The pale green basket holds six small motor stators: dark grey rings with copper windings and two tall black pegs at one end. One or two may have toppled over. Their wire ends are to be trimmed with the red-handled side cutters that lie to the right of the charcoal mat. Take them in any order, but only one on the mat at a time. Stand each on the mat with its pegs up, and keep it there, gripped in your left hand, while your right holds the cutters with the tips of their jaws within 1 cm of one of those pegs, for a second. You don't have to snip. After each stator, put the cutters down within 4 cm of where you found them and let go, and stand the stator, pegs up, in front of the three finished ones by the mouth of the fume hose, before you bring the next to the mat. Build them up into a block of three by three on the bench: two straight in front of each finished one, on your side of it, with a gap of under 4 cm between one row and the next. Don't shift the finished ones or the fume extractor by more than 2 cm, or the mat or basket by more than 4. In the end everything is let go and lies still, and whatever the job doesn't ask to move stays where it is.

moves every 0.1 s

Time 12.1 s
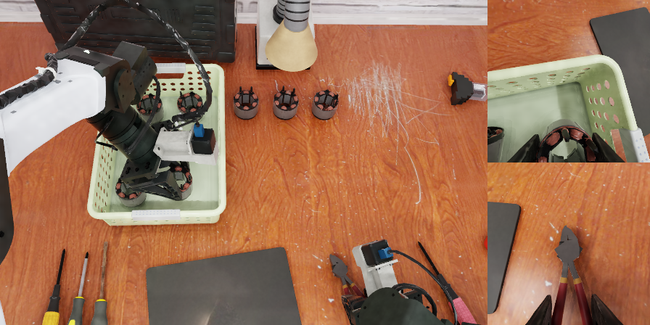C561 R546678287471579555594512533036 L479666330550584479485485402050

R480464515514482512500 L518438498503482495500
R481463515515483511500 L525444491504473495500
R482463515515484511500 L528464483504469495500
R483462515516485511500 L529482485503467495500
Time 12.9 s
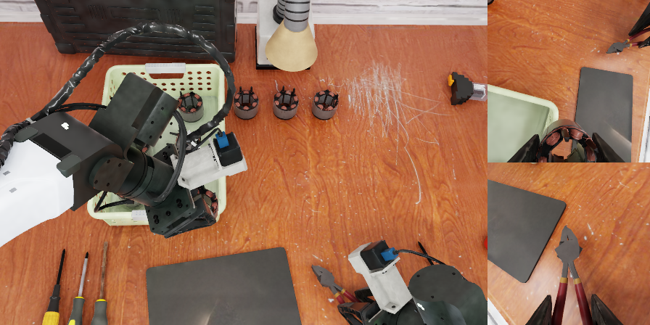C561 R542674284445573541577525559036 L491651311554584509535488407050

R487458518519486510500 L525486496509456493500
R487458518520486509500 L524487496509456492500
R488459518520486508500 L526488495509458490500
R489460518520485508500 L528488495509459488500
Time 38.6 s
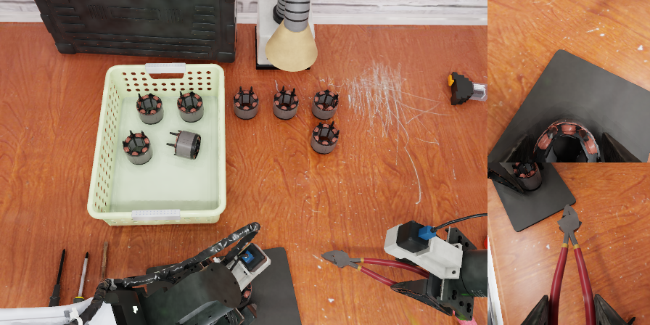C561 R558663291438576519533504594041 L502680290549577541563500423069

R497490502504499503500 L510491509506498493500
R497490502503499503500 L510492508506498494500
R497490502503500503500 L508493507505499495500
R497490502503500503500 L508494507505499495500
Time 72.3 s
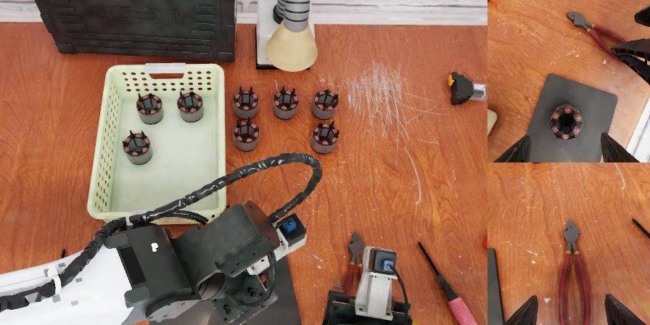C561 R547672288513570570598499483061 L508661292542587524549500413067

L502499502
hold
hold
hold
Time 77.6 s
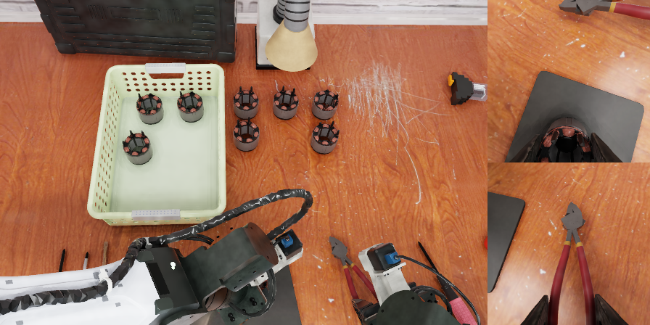C561 R550674286472579555590502542042 L509676292543587525550501413047

R480469507510473509500 L499501499
R480472508514474511500
R481470508515475512500 L498501500
R483470508515477510500 L498501500
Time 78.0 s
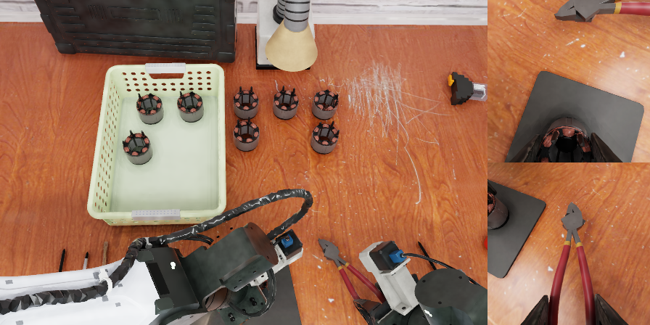C561 R549671286458575550581507558042 L509676292543587525550501413047

R484468509513477508500 L499501499
R483466509512476506500 L499501499
R485467509512476506500
R485466509514474507500 L498501500
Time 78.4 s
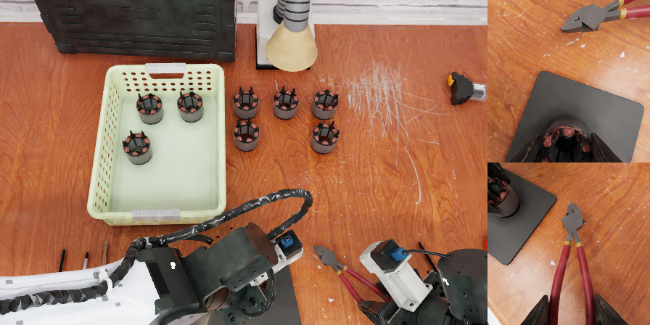C561 R550672286450576541572510569042 L509676292543587525550501413047

R485465509517472509500
R486466508517470509500
R487471506520469511500
R488475504523469513500
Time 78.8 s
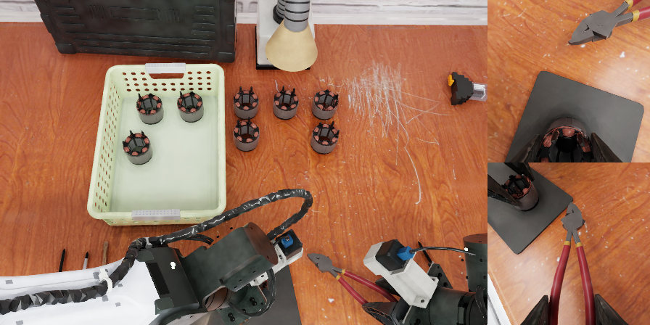C561 R550670285439573532557512581042 L509676292543587525550501413047

R492475507526471513500
R494474509528472511500
R496478507522472508500
R497478506519472505500
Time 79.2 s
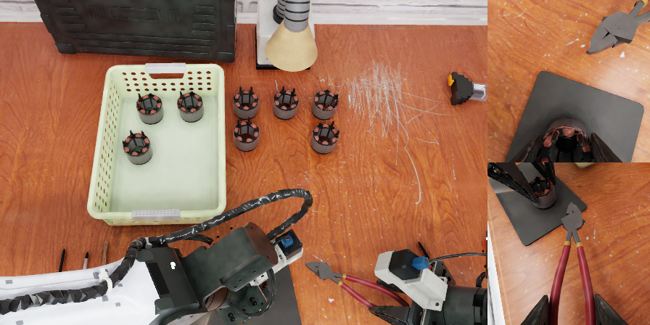C561 R552670285428565524539509592042 L509676292543587525550501413047

R499478512517473503500
R501480516515475503500
R490488513512479503500
R480494509508483503500
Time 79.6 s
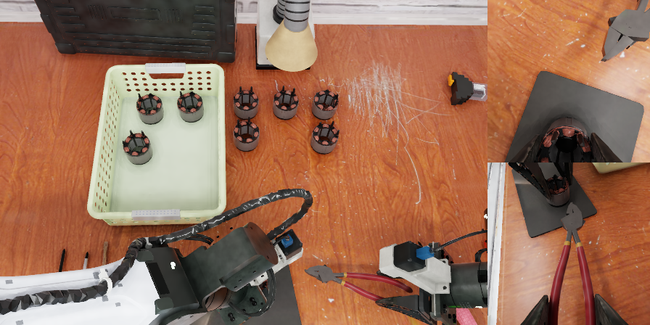C561 R552670287424564510518507598042 L509676292543587525550501413047

R479494505508489503500
R487493507506495503500
R493492508505499503500
R495492506504500503500
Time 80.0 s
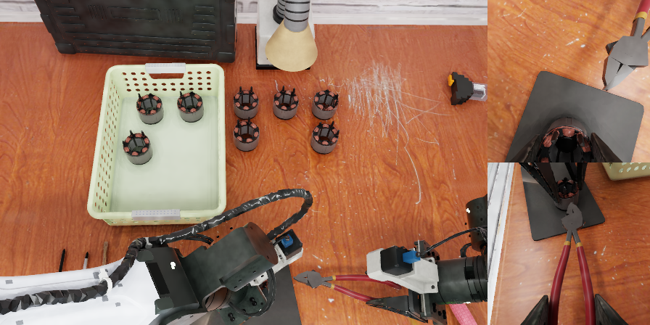C561 R549670288424564507512503599042 L509676292543587525550501413047

R494492505503499503500
R494492504503499503500
R495492504503499503500
R496492504503500503500
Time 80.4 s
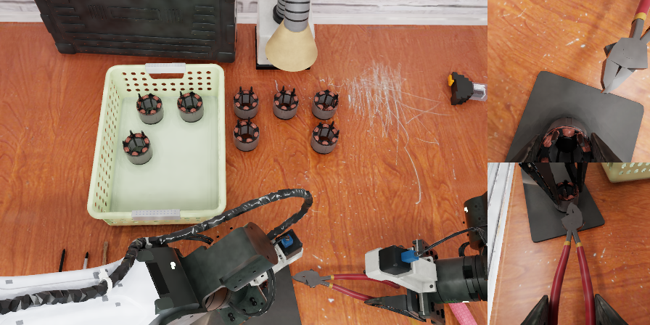C561 R548669288423564507511502599042 L509676292543587525550501413047

R497494503503500503500
R498495503
R499497502
hold
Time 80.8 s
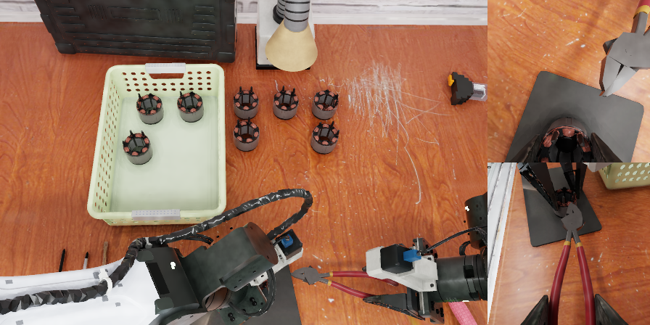C561 R548668289422562508511501599042 L509676292543587525550501413047

hold
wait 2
R495503508502502499500 L499504499
R488507516503504498500 L498507498499501500500
R483508516503504499500 L499505499
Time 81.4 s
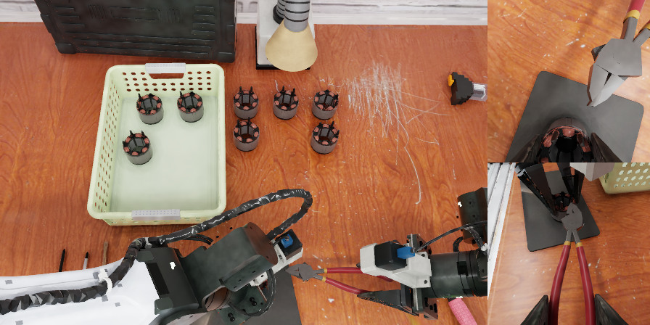C561 R544668290421561509510499599042 L509676292544586525549500413047

R482511514502505499500 L500503500500500500500
R486513510500505498500 L500503499
R488514509500504497500 L500503499
R493517503498503496500 L499503500
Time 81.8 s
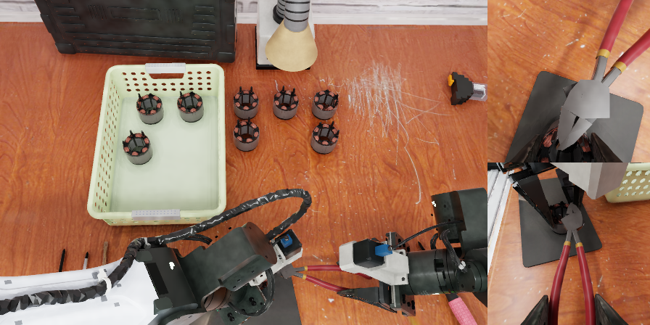C561 R538669291420559508509500600042 L509676292544586525549500413047

R496520497496502495500 L499503501
R500516498497502496500 L499503501
R502509503500503496500 L499503500
R503506506502503496500 L499503500
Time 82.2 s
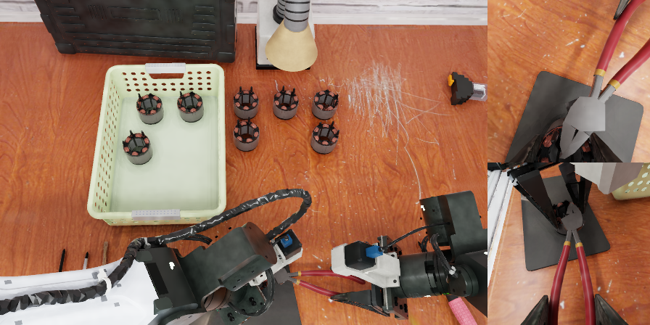C561 R536671290420559505509504600042 L509676292544586525549500413047

R503506506502503496500 L499503500
R504506505502502496500 L499503501
R504506505503502496500 L499503501
R504506505503502496500 L499503501
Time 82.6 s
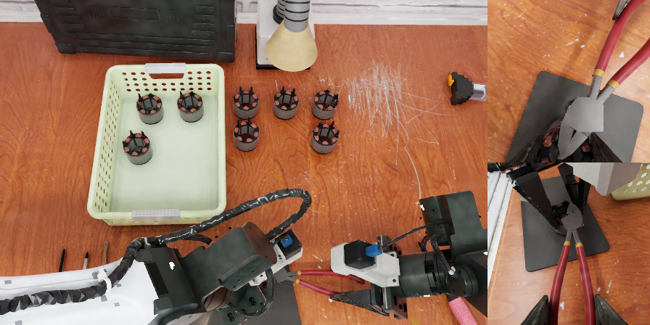C561 R536671290420559505509504599042 L509676292544586525549500413047

R504506505503502496500 L500503500
R504506504502502497500 L500503500
R503505502501501497500 L499503500
R502504500 L499503501
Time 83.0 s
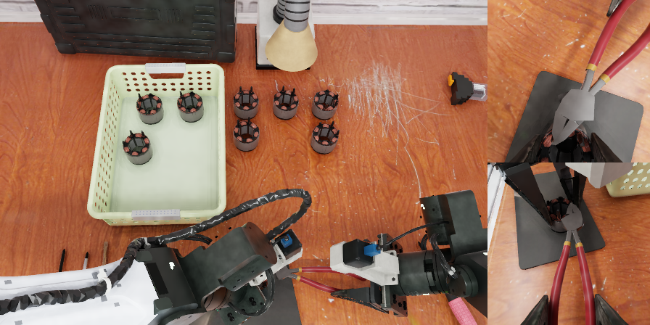C561 R537672291421561508511501599042 L509676292544586525549500413047

R501503499 L499503501
R501502499 L499503500
L500503500
L500503500
L499503501
L499503501
L499503501
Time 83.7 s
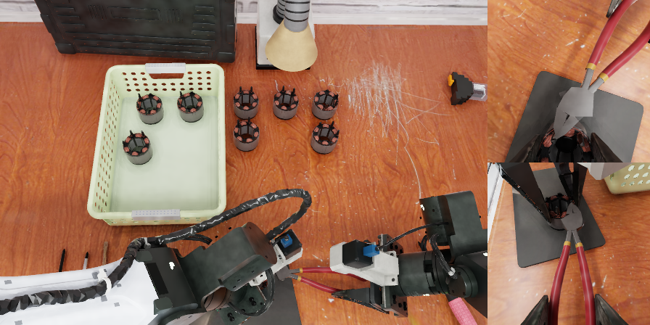C561 R537673291422562508511501599042 L509676292544586525549500413047

L500503500
L500503500
L500503500
L499503501
L499503501
R505492491498498501500 L499503501
R511485483496495502500 L500503500
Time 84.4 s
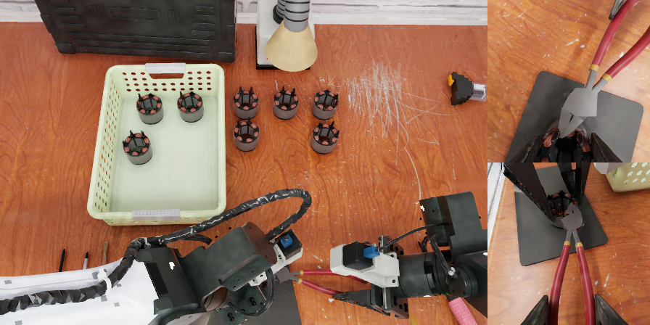C561 R538673290423563506511503599042 L509676292544586525549500413047

R518481486496497503500 L499492500499500503500
R520478492498498504500 L498481500498500504500
R520487496497507502500 L503470503499499502500
R520497496495515500500 L513459509502499496500
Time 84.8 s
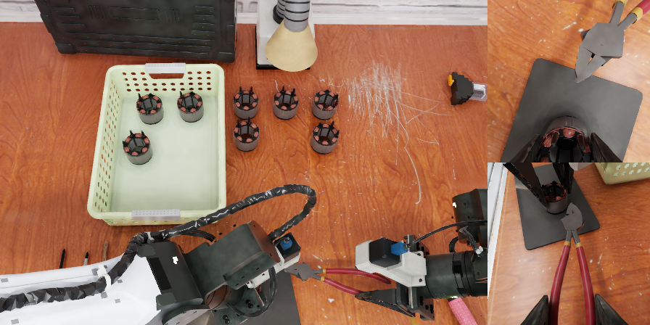C561 R546670290423563510516504599042 L505677290536591519548500412047

R512499502497523499500 L518461512505498492500
R506501509498528498500 L522465515507498489500
R503501513499531497500 L527465518509498486500
R504500518499534497500 L529464520510498485500
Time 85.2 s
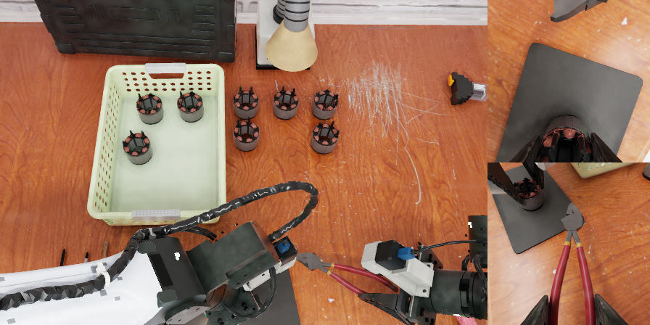C561 R548670290429565528538502592042 L503677288531594516548499412047

R506499520500536498500 L529464520510498485500
R508497522501537499500 L529464520510498485500
R509494523503536500500 L529464520510498485500
R509492524504535501500 L529464520510498485500
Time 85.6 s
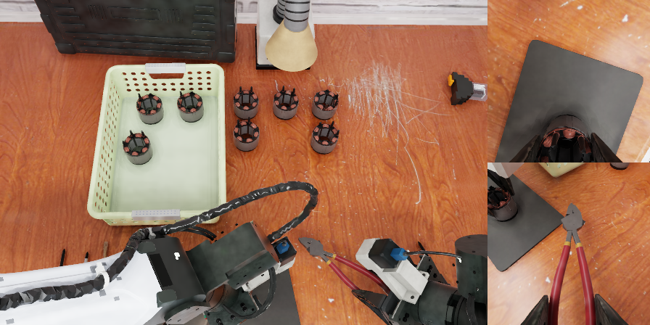C561 R547670291440566545560501580042 L502676288530594516548499412047

R509489524506534502500 L529450522509501486500
R509486524507533503500 L529436525507504487500
R510481524508532504500 L532442548506506487500
R509477525510532505500 L531459567506507488500
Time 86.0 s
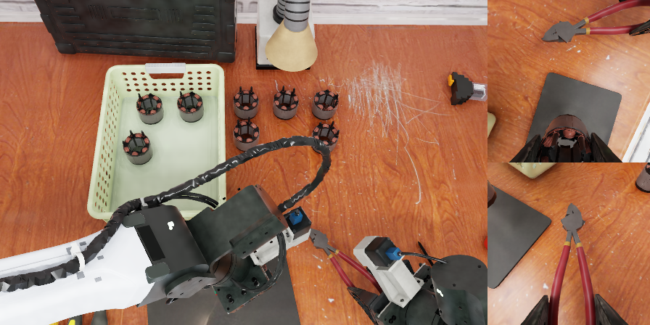C561 R547671291451567555575501567042 L508661296539590518547497412047

R509475524510532506500 L526482579505507492500
R508473522511532507500 L524498581504507496500
R509474521510533508500 L523501574503508496500
R510474519509534508500 L524496570504508495500
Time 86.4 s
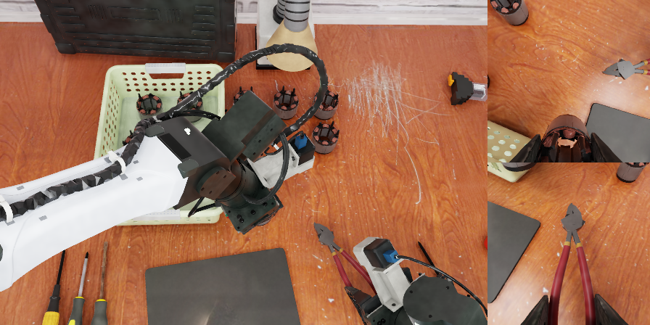C561 R547671291462568562585500552042 L511661321539591516546496412047

R510475517509535508500 L524492565505508494500
R510473515510536509500 L523492561505507494500
R509475512510537508500 L520495556504507494500
R509476511510538508500 L518497552504506495500
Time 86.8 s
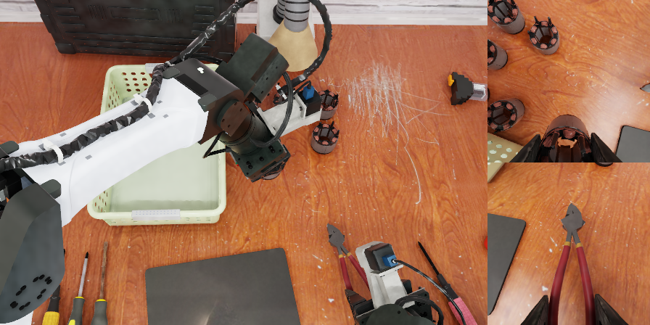C561 R547672289478571567594499533042 L515659339541590515544495410047

R508477510510537507500 L517498549504505495500
R507478509510537507500 L517498547505505495500
R501479509511535509500 L520503547506504494500
R495481508511533509500 L523509548508504493500
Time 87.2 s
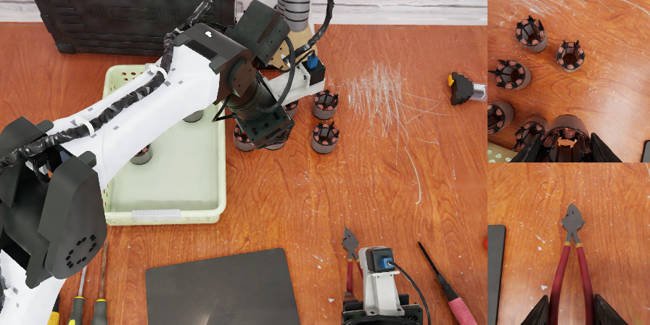C561 R547673286499574567600497505042 L518660352542589516542496409047

R499498508510523506500 L523526537508503494500
R505514507509514502500 L522540525507502495500
R506508509510508501500 L518540516506501496500
R502498510511505501500 L515535517506501497500
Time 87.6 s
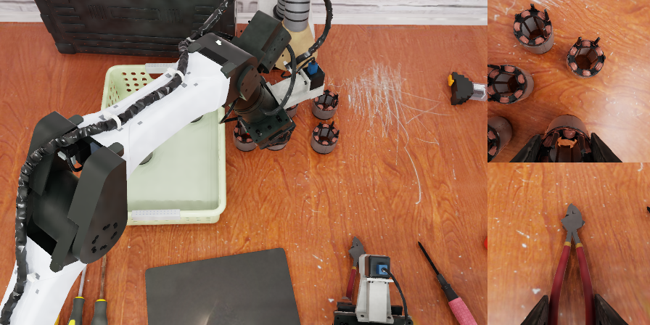C561 R548679285509575565600496492042 L519671356541590514542495409047

R496488512511503503500 L515520517507501496500
R496486512511502503500 L516509518508501495500
R498486512511502501500 L515502517508501494500
R499486511511502501500 L515500517508501494500
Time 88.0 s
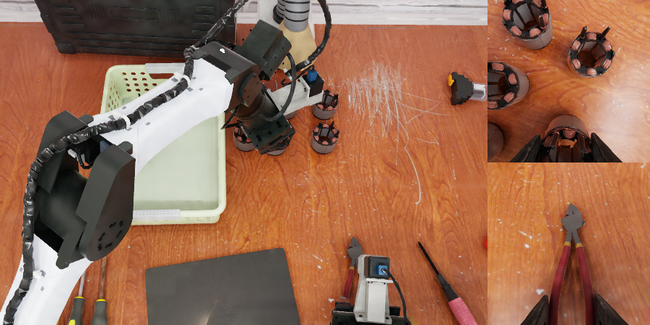C561 R547679285508575565600498491042 L520674357541590514542495409047

R500486511511502500500 L514500516508501495500
R500486511511501500500 L514501515508501495500
R500486512511501500500 L513500514507501495500
R500487511510501500500 L512499513507501496500
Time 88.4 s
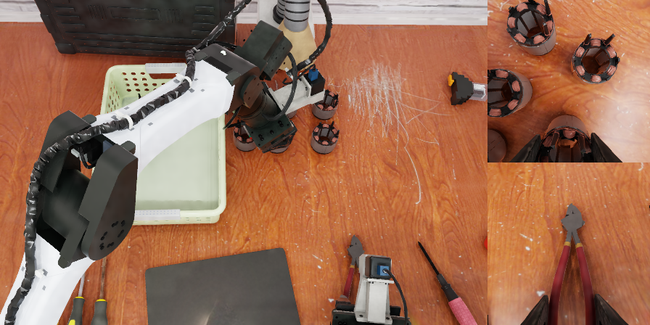C561 R547678286508574567599499490042 L521675359543589516542496409047

R500488510509501500500 L509498510505501497500
R500490508507500500500 L507496507504501497500
R500493506505500500500 L504495505503500498500
R500495503 L503494504
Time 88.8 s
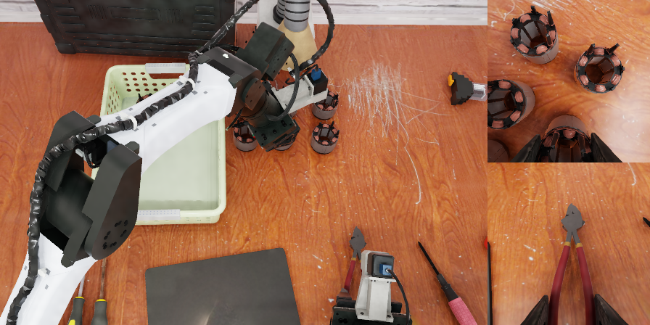C561 R547676288508569572599500489042 L523676360545588519541499409047

R500498501 L501495502
L500496501
L500496500
L500496500
L500496500
L500497500
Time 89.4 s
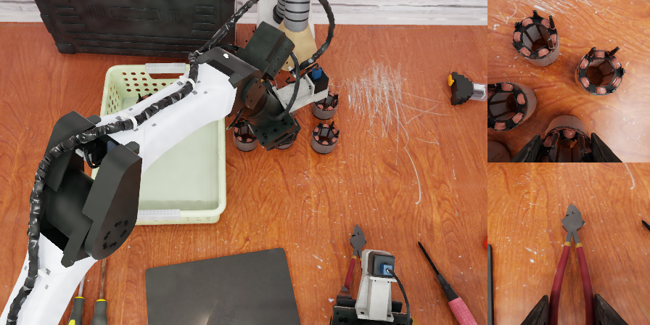C561 R547676288508568572599500489042 L523675361545587519541499409047

L500497500
L499498500
L499498500
L499498500
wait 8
R498509500501500501500 L506499501501500500500
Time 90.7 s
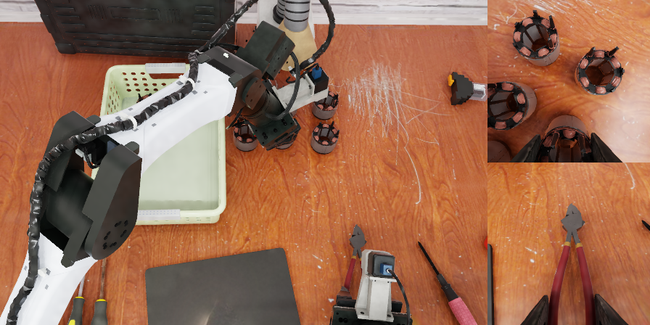C561 R547676288508568573599500489042 L523675361545587519541499409047

R496518500502501503500 L511499502502499500500
R499522499501501501500 L514502504503500499500
R506522499500501499500 L514512502
R508517500 L506527498498500501500
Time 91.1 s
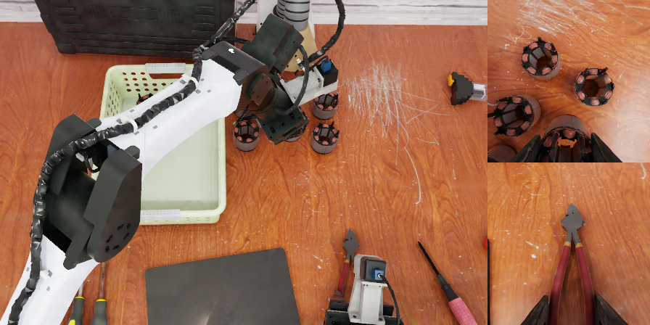C561 R545680288507568573599501490042 L527671362547586522540502408047

R509516499500501498500 L499538496496499502500
R509514497498501497500 L493544493493499504500
R510513495496501496500 L489547489491499507500
R509510496496501497521 L490540491492499506514
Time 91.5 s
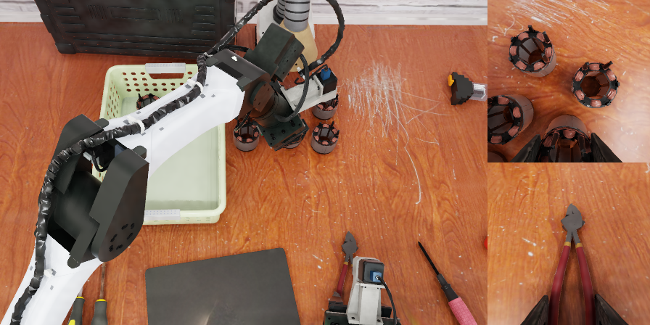C561 R545682288507569572599501489045 L526676361545587520540501408049

R509509496496500497521 L491534492493499505511
R509508496497500497514 L492528493495499504507
R509508496497501497500 L492528493495499504500
R509509496497501497500 L492528493494499504500
